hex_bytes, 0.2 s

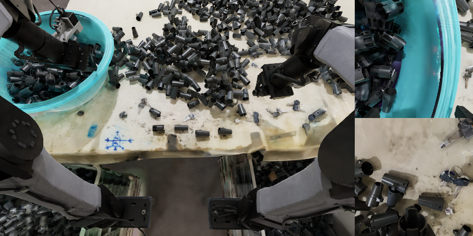R 270 461 304, -9 98 18, 15 19 -97, 22. L -296 388 354, 15 94 32, 98 -9 -19, 77. Camera 563, -1 91 42, 100 1 0

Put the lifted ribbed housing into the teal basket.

70D7F27B88FF73E6AEFFF7F091A8066FD8E6941260
